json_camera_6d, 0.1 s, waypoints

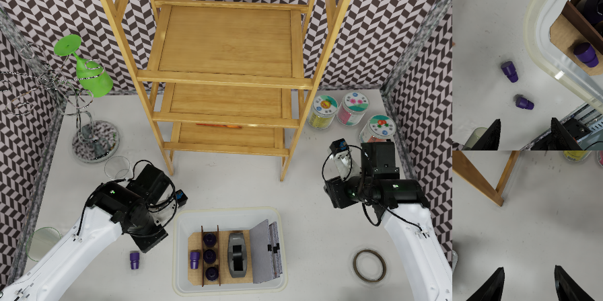R 279 88 830, -14 4 99, 93 -33 14, 56. L -184 201 805, 1 44 90, 64 69 -34, 53. Camera 941, -1 -47 -88
{"right": {"position": [0.279, 0.088, 0.830], "rotation": [-0.329, -0.944, -0.011, 0.934, -0.327, 0.140], "gripper": 0.056}, "left": {"position": [-0.184, 0.201, 0.805], "rotation": [0.770, -0.578, 0.271, 0.638, 0.688, -0.344], "gripper": 0.053}}

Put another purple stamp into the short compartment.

{"right": {"position": [0.278, 0.089, 0.831], "rotation": [-0.340, -0.940, -0.011, 0.929, -0.337, 0.149], "gripper": 0.057}, "left": {"position": [-0.194, 0.192, 0.837], "rotation": [0.634, -0.738, 0.229, 0.769, 0.572, -0.285], "gripper": 0.052}}
